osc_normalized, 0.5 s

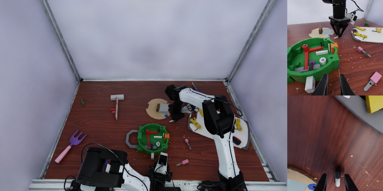R 387 -122 22, 2 -2 -100, -96 -27 -1, 26. L 123 -29 80, 94 -25 -24, -26 -97 0, 22. Camera -155 47 862, 66 2 -75, 1 -100 -2

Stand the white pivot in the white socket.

[-0.006, -0.004, -0.002, 0.000, 0.000, 0.000, 0.47, 0.000, 0.000, 0.000, 0.000, 0.000, 0.000, 0.54]
